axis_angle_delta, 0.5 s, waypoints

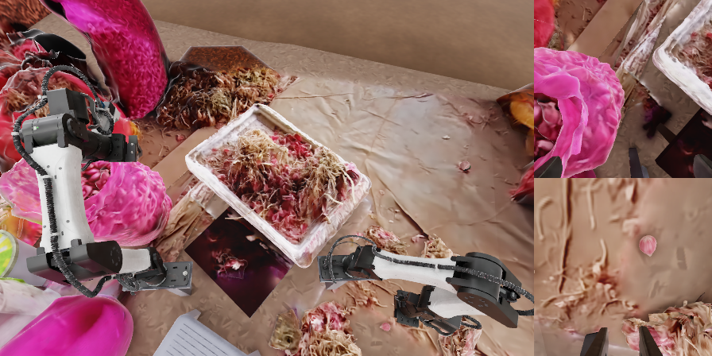R -121 -498 180, -2 -3 -100, -96 28 1, 22. L 269 347 650, 46 -2 -89, -3 -100 1, 94. Camera -174 -36 1244, 50 -1 -86, -4 -100 -1

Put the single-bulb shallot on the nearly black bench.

right position: -3.6 -0.9 -6.3; rotation: 0.02 0.01 1.00 18.4; gripper: 4.6
left position: 0.0 0.0 0.0
